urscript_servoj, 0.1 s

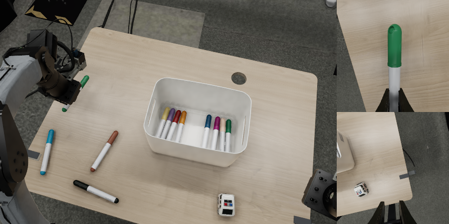R joints -14 72 79 -76 -1 -2, 255 -289 234, 36 -8 -93, -20 -98 1, 22. L joints 19 114 87 -52 6 27, 401 351 63, 21 -3 -98, -14 -99 0, 13. Camera 61 -35 807, 44 12 -89, 27 -96 0
servoj([-0.2364, 1.2508, 1.3862, -1.3241, -0.0092, -0.0298]) # right
rq_move(195) # right
servoj([0.3360, 1.9886, 1.5206, -0.9099, 0.1019, 0.4669]) # left
rq_move(218) # left

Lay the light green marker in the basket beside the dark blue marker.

rq_move(196) # right
servoj([0.1660, 1.8408, 1.5631, -1.0277, 0.0551, 0.2220]) # left
rq_move(255) # left
